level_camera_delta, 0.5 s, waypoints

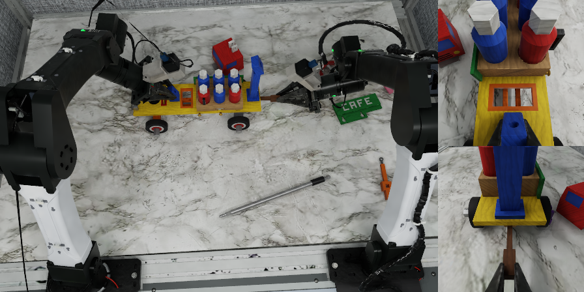R 149 736 434, -93 38 -3, -3 2 100, 11. L -124 698 425, 70 71 2, 4 -1 -100, 18. Camera 790, -1 93 38, 100 1 0

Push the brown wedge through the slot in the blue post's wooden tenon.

R481499500502499499489 L500500500500500500482
